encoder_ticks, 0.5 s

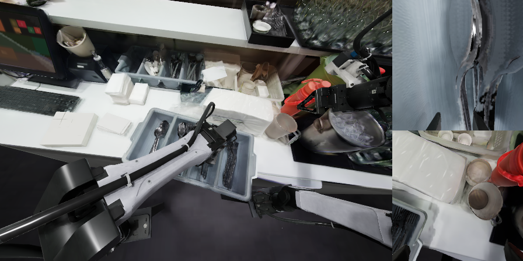R joints -13 77 99 -85 -5 -11, 270 -359 300, 46 -1 -89, -2 -100 1, 92. L joints -58 113 86 -57 -4 -32, 219 -20 61, 13 -6 -99, -44 -90 0, 29. Camera 84 60 569, 45 -12 -88, -14 -99 7
1894,2924,3171,1077,1993,1921,92,1385,3333,3028,1403,2002,1683,29

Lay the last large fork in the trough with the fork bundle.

1894,2924,3171,1077,1993,1921,92,1389,3341,3142,1277,2010,1675,29
